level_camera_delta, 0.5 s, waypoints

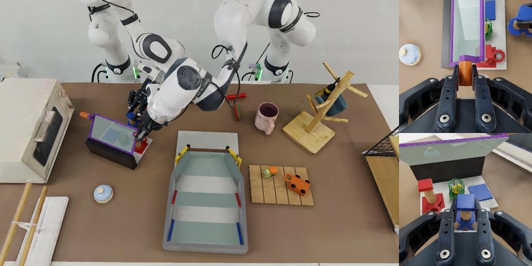R -262 802 649, -56 49 -67, -78 -3 63, 29. L -199 736 505, -52 85 5, 38 17 91, 20. Camera 886, 1 82 58, 100 -1 0

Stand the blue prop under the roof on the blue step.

R425500493498503496471 L500500500500500500480
